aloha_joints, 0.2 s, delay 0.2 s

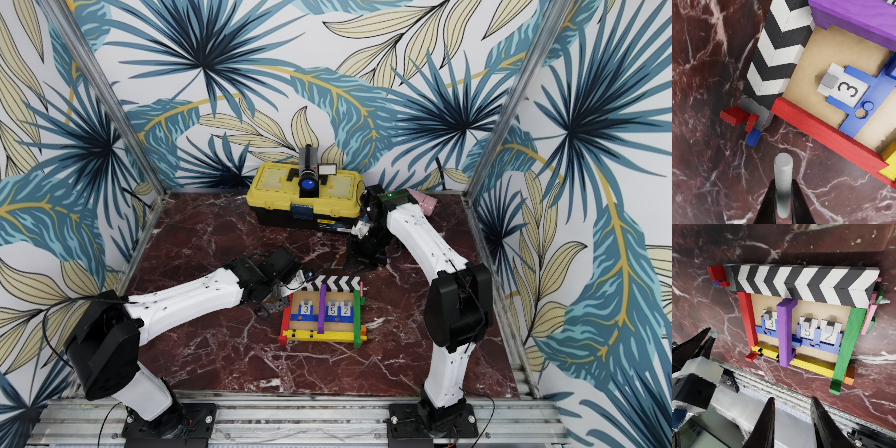R joints 19 108 99 -80 -28 19, 311 -112 176, -15 45 -88, -4 -89 -45, 23. L joints -46 94 66 -44 -16 23, 282 82 101, 39 -2 -92, -85 -39 -35, 9. Camera -109 -63 898, 62 -1 -79, 0 -100 2
[-0.795, 1.641, 1.147, -0.762, -0.278, 0.409, 0.10, 0.334, 1.879, 1.721, -1.391, -0.486, 0.339, 0.25]

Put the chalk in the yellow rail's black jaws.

[-0.936, 1.862, 1.417, -1.116, -0.183, 0.492, 0.00, 0.334, 1.879, 1.721, -1.391, -0.486, 0.339, 0.26]
